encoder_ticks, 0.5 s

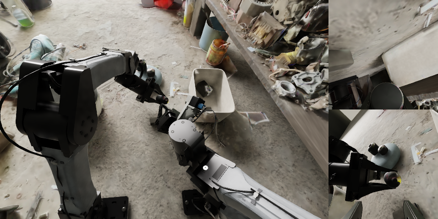R joints 39 55 15 19 27 51, 284 -58 152, 93 17 -31, -7 -77 -63, 52. L joints -14 125 94 -60 54 -59, 363 -43 95, -21 -78 -59, 77 -50 40, 32. Camera 60 -10 557, 48 -8 -87, -8 -100 4
2492,2669,2220,2264,2352,2631,52,1889,3470,3121,1361,2664,1372,32

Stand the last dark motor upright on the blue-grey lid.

2481,2688,2225,2267,2360,2636,53,1891,3451,3105,1366,2732,1368,0
